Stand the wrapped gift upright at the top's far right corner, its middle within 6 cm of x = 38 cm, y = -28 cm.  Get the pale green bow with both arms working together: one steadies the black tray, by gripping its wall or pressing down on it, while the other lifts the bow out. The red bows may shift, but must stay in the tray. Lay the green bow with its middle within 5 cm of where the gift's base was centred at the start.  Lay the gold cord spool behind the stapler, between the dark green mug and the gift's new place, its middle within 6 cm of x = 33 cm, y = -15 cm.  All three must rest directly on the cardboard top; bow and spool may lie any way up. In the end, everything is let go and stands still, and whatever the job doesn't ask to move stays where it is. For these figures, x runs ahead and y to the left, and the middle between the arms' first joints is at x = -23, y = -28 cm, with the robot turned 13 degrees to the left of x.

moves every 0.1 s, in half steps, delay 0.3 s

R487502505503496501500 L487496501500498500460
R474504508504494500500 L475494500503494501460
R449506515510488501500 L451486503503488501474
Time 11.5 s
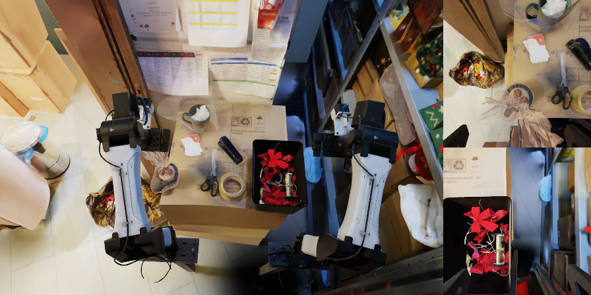C560 R584672350501589546600501496094 L447673355503590544600499494095

R429502522516484500500 L436478504505486502495
R423496526522484502500 L425472506507486501500
R423492530524486502500 L427472505507488501500
R425494534524488502500 L430474503506490499500
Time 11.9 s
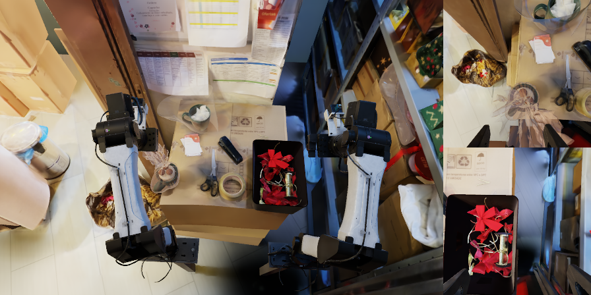C560 R579674351498589546600502502094 L442673355500589545600500500052

R424494536524488502500 L433474504506490499500
R424494536525486504500 L459482500503496498500
R424492536526488506500 L485488502
R424490532526486506500 L504494500501506497500
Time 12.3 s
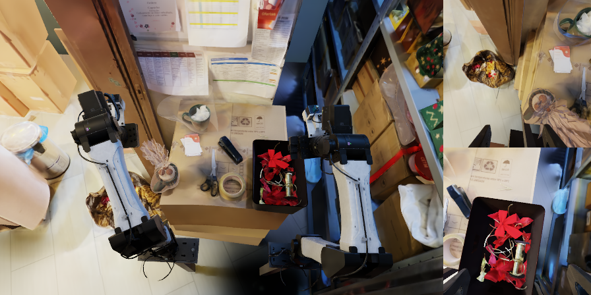C560 R565676354491585551599502515094 L428669356493588548599501512051

R420488529527486508500 L507494501502506496500
R419486528527484508500 L507494501502504496500
R419486523528484509500 L506494499
R418486521528484509500 L504494500
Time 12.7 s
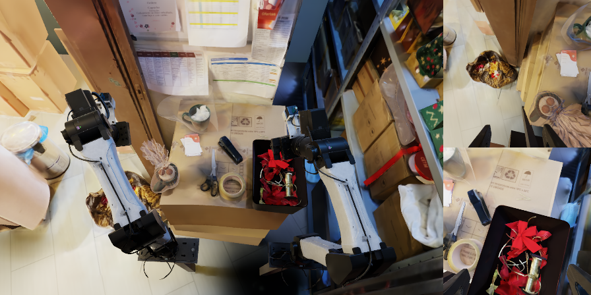C560 R551679358484581556597502526094 L423668356491587548599502515051

R417486520528484512500 L502496499
R415482516528484512500
R415482516527482515500
R413482513527482515500
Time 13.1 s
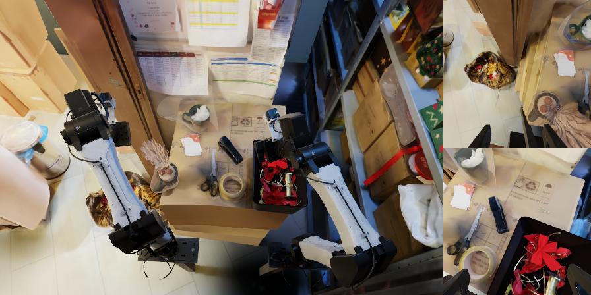C560 R538682359475576560593501538094 L424667356493587549599500513051

R414484510525480516500
R410486507525480516500
R409486506523480517500
R405490503523478517500
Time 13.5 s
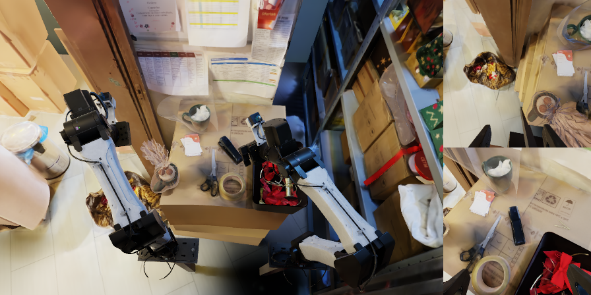C560 R524683359464570562587501549094 L424667356494587549599500513051

R407492502521478516500
R408492500521478516500
R406490496521478516500
R405490490522478518500
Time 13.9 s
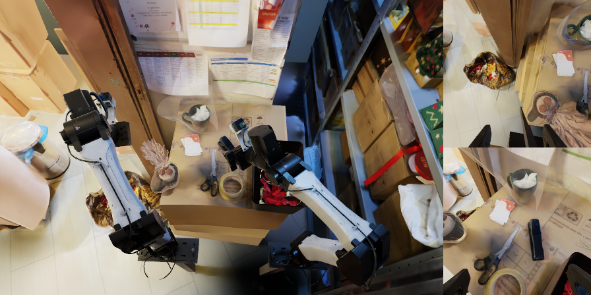C560 R511685358453563562580501560094 L424667356494587549599500513051

R405488487520478519500
R408488483519478517500
R409486481519478517500
R409486473517478518500
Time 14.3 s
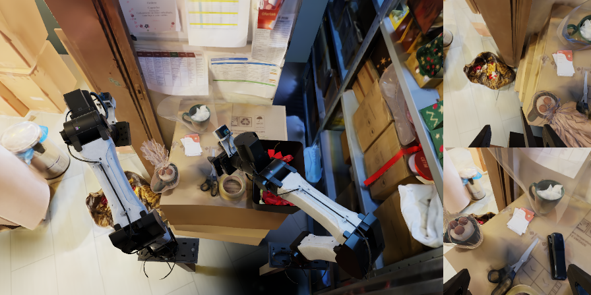C560 R497687355443556560573501569094 L424667356494587549599500513051

R412488467517480518500
R418488469515482519500
R429486472514484517500
R441484481513488515500
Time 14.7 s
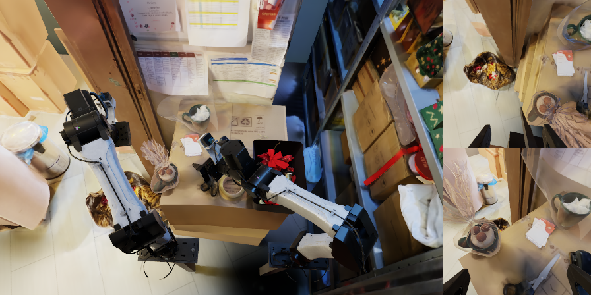C560 R484689351433550555564501577094 L424667356494587549599500513051

R460482490510492513500
R465484490509494511500
R469488490508494509500
R467490487508494509500
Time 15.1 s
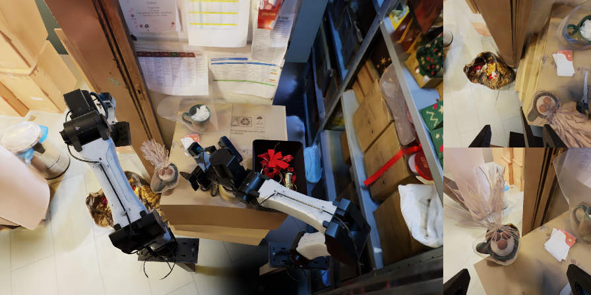C560 R474690345426544551557501582094 L424667356494587549599500513051

R471492489507494508500
R474492492507496508500
R475492493507496508500
R474494492507496508500
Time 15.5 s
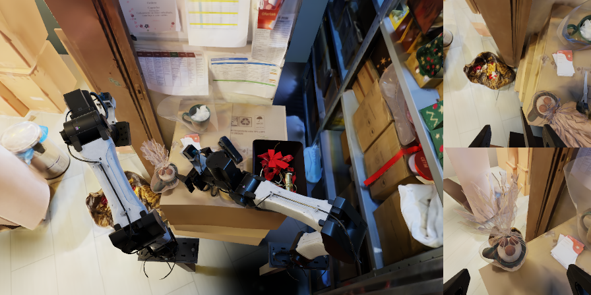C560 R470689344423541549554501584094 L424667356494587549599500513051

R476494491506496506500
R483494494506496506500
R487492498505498504500
R491492500505500504500
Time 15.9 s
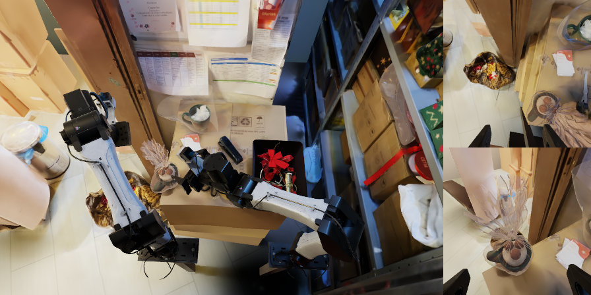C560 R468689342422539548552501585094 L424667356494587549599500513051

R491492500
R491492500
R491492500
R493492499
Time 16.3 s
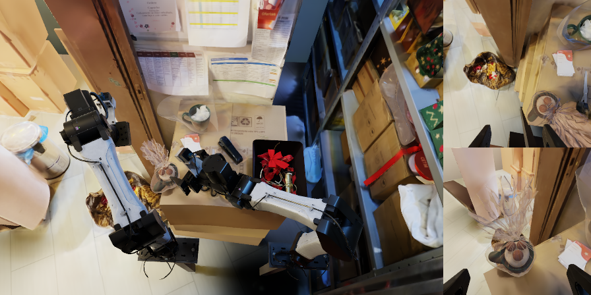C560 R467690342421539548552500586094 L424667356494587549599500513051

R496492500
R498494501
hold
hold
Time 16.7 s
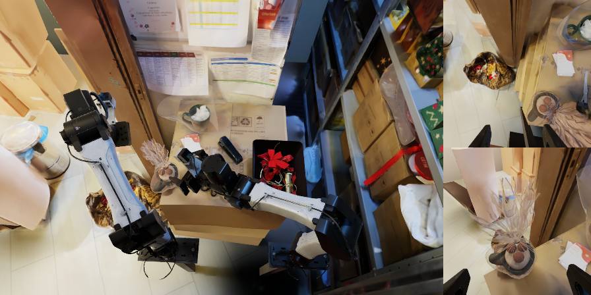C560 R466689342421538548552500586094 L424667356494587549599500513051

hold
hold
R483508510
R463516521
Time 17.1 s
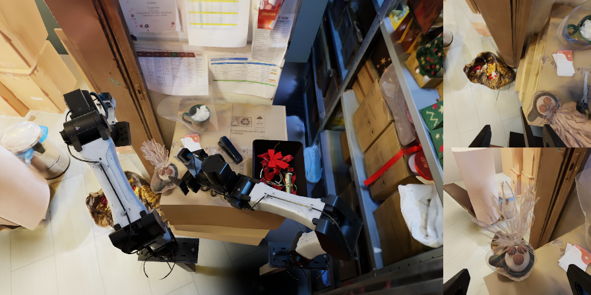C560 R466688342421537548552500586094 L424667356494587549599500513051

R448520530
R443508533
R446492531504500507500
R451484528505500509500
R458484524504500507500
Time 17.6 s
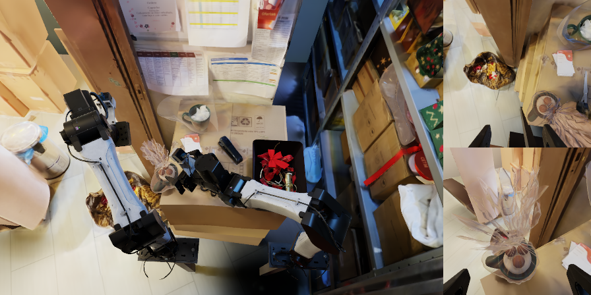C560 R461695345422540548552500586094 L424667356494587549599500513051

R470484517503500505500
R476486514
R479486512
R477488513
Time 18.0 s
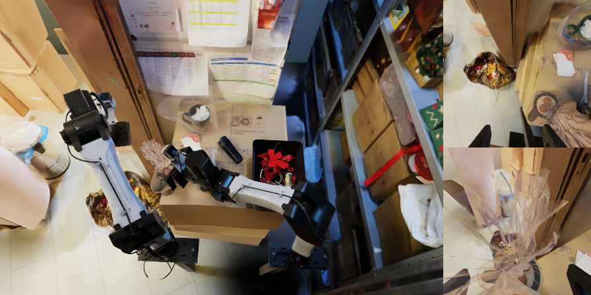C560 R454697349421539548552500586094 L424667356494587549599500513051

R477490513
R479492512
R479490512
R481490511
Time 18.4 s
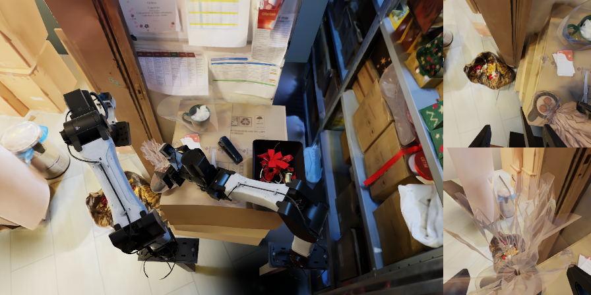C560 R451697350421539548552500586094 L424667356494587549599500513051

R484486509
R490484506
R491484505
R493484504
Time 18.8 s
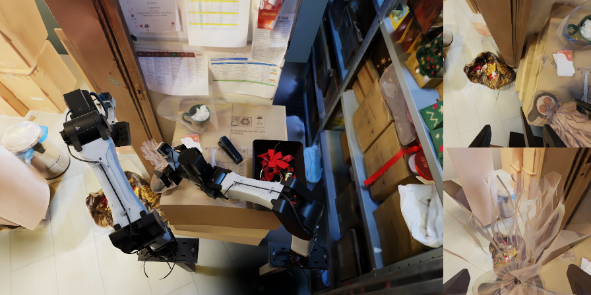C560 R449698352421539548552500586094 L424667356494587549599500513051

R493484504
R493484504
R495488503
R497494502
hold
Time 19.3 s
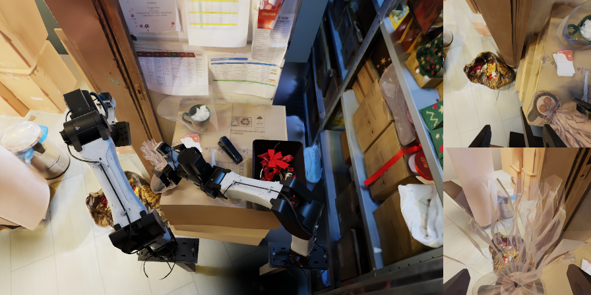C560 R449697352421538548552500586094 L424667356494587549599500513051

hold
hold
hold
hold
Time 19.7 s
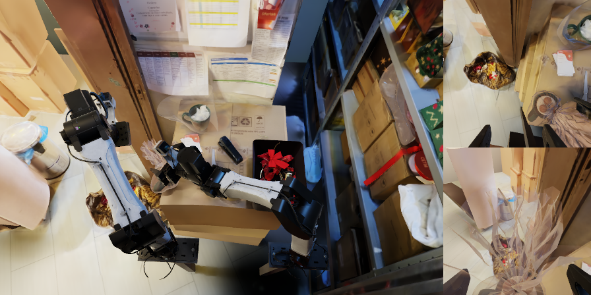C560 R448696352421537548552500586094 L424667356494587549599500513051

R500500500500500500460
R500500500500500500460
R500500500500500500460
R500500500500500500460
R500500500500500500460
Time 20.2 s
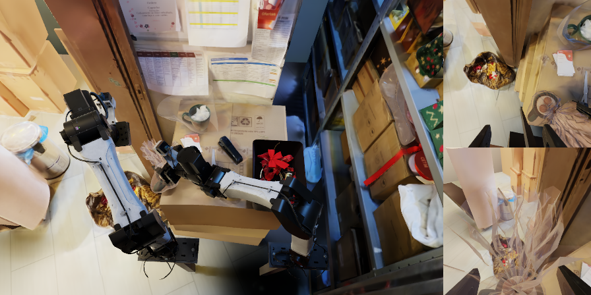C560 R448696352421537548552500586065 L424667356494587549599500513051

R500500500500500500469
R500500500500500500471
R500500500500500500471
R500500500500500500471
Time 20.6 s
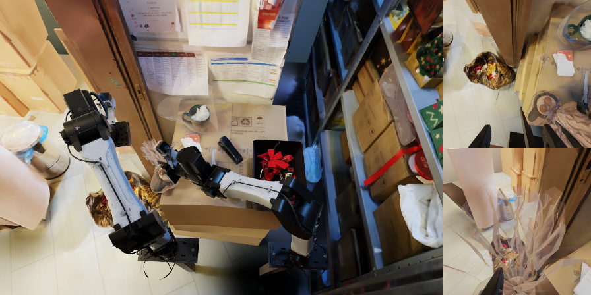C560 R448696352421537548552499586030 L424667356494587549599500513051

R503488501
R504474502
R510448506
R516422512
R531402522502504503490
R543384531505506509490
R559370543508508514490
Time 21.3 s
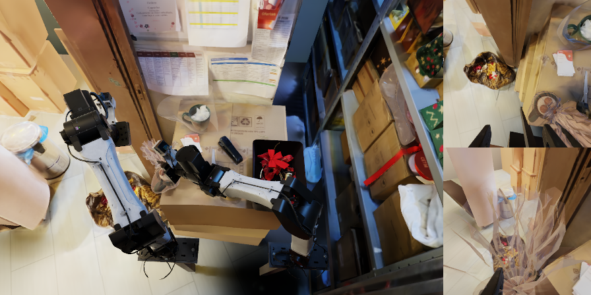C560 R448696352422540548552499586030 L424667356494587549599500513051

R565354546513510518490
R548356532515506522490
R544348528517504525490
R544346528517504525490
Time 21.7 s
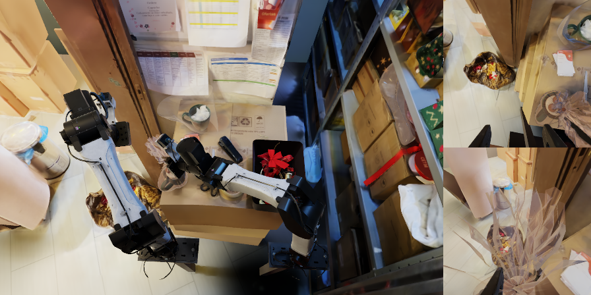C560 R454695357427549548555500584030 L424667356494587549599500513051

R533360518517502525490
R544358525518504524490
R554356534518506524490
R544364525518504524490
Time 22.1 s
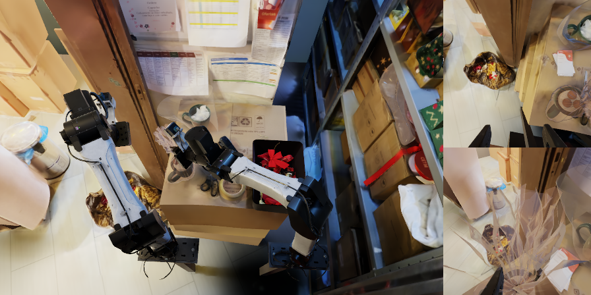C560 R460689362430549551559500581030 L424667356494587549599500513051

R552360530520506523490
R556360530520504523490
R565362537520506523490
R552368526522504522490
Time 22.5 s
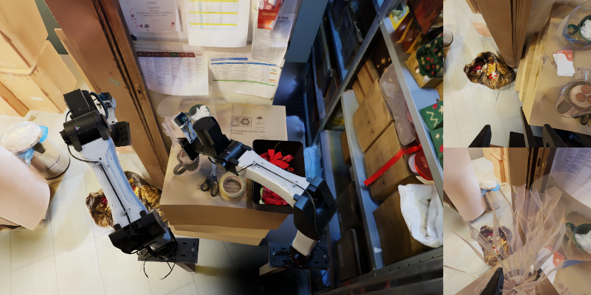C560 R467684368432550554562500578030 L424667356494587549599500513051

R555370528522504522490
R558376529522504522490
R565376534522504522490
R577378542524506521490
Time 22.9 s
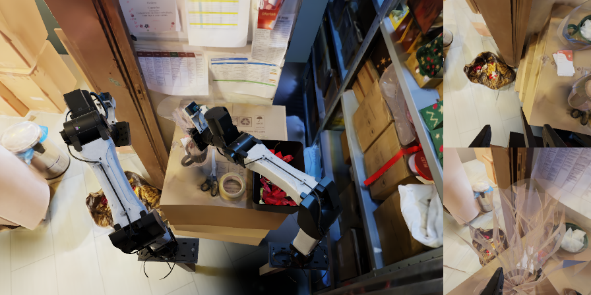C560 R475681375435550558567501575030 L424667356494587549599500513051

R578378543525506520490
R574380541525506520490 L513502499498502501500
R569382537525504520490 L527506499497506499500
R568384535527502519490 L552510498496510500500
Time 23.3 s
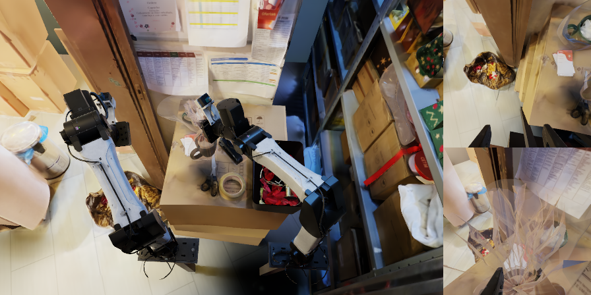C560 R485679382438550560570502571030 L424667356494587549599500513051

R568386535527502519490 L574510497494512501500
R567390538526504517490 L586506493494512501500
R566392539527504515490 L584502487497510502500
R565394541527502515490 L578506483496508500500
